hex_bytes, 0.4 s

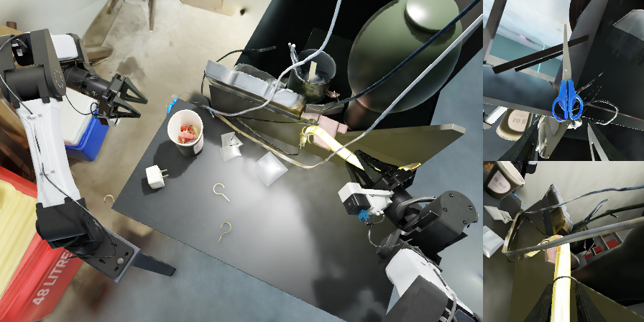R 219 642 246, -56 9 82, 41 -84 37, 27. L -269 833 469, 89 38 -26, 13 35 93, 55. Camera 807, 0 93 35, 100 0 0

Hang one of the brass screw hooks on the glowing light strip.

7FB7FD8028007FB806C2E800800800800800800658
